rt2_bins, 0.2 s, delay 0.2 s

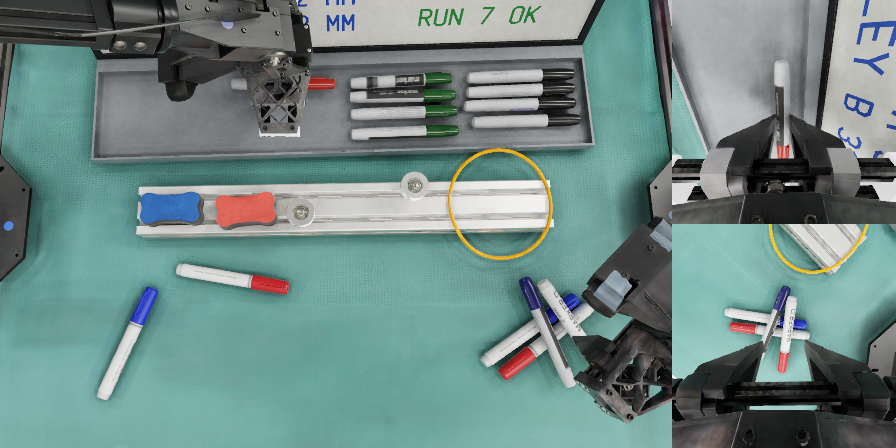R -122 -266 102, 20 19 -96, 70 -72 1, 46. L 179 71 37, 24 7 -97, 97 1 24, 12. Camera -130 1 681, 20 0 -98, 0 -100 -1

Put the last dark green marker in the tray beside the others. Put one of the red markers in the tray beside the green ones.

0 124 124 125 129 127 124 78 128 127 128 127 127 128 255
